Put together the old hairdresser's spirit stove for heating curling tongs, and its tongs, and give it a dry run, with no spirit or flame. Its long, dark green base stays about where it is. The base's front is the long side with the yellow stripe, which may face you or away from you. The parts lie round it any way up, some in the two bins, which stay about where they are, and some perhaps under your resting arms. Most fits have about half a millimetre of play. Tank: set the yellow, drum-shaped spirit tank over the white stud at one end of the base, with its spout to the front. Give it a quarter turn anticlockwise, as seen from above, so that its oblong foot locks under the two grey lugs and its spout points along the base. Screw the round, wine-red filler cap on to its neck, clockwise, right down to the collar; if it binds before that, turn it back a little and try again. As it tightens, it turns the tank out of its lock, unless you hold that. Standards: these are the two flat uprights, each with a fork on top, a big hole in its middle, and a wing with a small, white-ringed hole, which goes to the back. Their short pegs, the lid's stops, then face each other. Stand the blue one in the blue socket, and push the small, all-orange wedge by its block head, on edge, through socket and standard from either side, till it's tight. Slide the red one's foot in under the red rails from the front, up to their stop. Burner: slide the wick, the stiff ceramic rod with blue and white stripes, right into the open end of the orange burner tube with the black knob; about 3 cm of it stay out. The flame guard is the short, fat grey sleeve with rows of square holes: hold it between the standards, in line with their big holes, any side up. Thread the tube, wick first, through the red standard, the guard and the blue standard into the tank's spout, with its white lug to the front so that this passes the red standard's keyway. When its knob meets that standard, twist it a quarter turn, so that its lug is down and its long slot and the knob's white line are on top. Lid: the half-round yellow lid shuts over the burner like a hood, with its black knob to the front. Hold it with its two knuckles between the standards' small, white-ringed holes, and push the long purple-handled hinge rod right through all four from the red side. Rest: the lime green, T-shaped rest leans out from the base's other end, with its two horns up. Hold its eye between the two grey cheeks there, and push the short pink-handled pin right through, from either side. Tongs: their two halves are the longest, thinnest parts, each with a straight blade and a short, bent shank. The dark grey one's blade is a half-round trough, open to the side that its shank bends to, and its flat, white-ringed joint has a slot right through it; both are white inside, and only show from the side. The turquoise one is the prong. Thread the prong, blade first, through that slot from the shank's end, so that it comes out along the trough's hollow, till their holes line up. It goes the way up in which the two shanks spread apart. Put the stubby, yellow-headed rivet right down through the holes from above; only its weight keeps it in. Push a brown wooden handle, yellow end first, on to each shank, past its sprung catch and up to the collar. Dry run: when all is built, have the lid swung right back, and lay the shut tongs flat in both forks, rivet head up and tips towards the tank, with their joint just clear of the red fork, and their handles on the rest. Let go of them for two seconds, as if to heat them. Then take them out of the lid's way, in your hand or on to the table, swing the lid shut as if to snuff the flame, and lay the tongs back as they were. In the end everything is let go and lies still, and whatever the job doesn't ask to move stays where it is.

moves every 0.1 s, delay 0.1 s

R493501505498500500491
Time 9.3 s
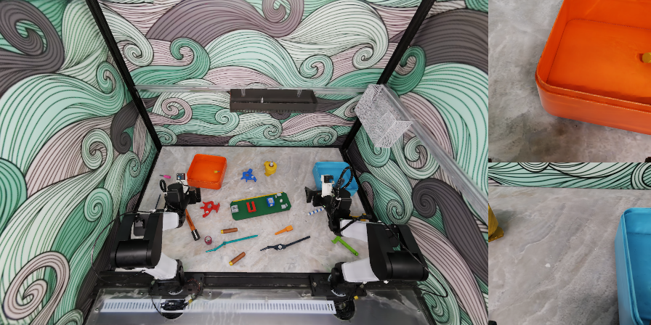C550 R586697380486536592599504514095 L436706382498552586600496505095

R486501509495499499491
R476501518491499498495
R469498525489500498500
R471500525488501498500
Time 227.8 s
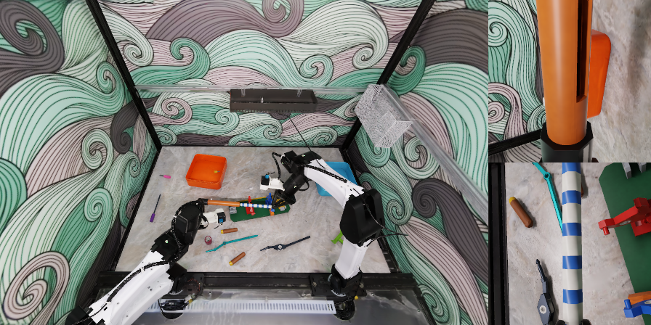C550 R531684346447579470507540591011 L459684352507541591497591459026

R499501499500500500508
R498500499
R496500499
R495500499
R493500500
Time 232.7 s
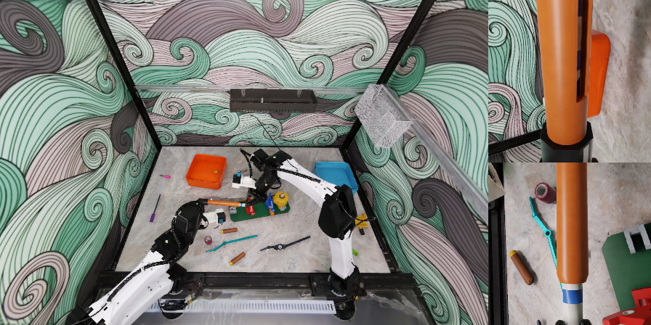C550 R504684348447579469508540591012 L459684352507542591497591459026

R493503504503500498500
R494501503502500499500
R495500501500499501500
R496500501
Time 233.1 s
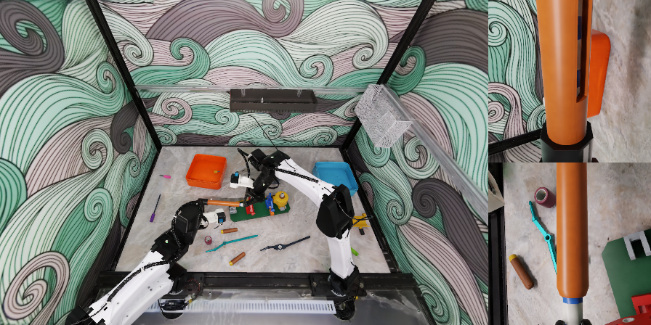C550 R502684348447579469508540591012 L459684352507541591497591459026

R496500501
R496500501
R497500501
R496500501
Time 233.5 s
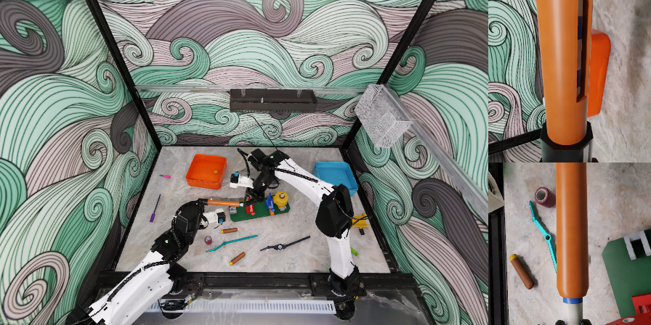C550 R502684348447579469508541591012 L459684352507541591497591459026

R496500501
R497500501
R500500500500500500500
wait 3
R500500500500500500514
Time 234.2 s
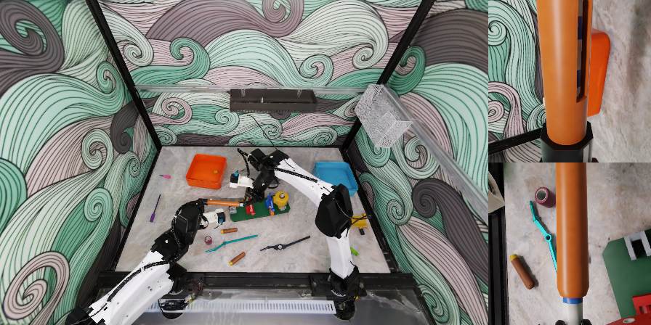C550 R502684348447579469508541591012 L458684352507542591497591459026

R500500500500500500514
R500500500500500500509
R502499502 L497502499
R502499502 L497503499
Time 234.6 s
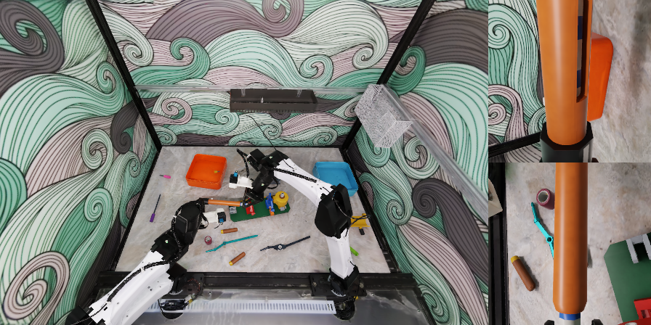C550 R501684348447578468507542591025 L459683352509541591498591460026

R502499502 L497503499
R505496504 L497504499
R507493506 L497503499
R514485509501501499500 L498503499
R521480512501502498500 L498503499
R529483519501507496525 L498503499
R533489523501510493525 L498503499
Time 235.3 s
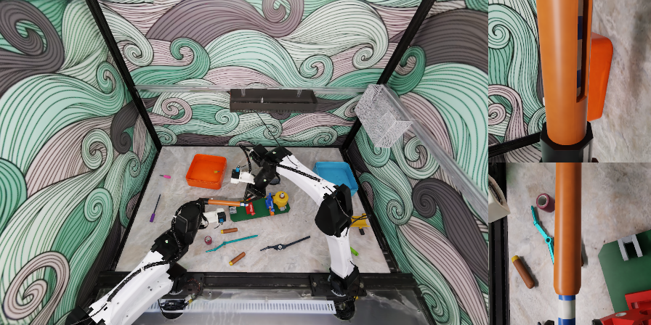C550 R504678351445578471508540591030 L459683352509541591498591459026

R536503526501516489514 L498502499
R536510530502520487500 L499502499
R536516534504524485500
R537516536505525485500
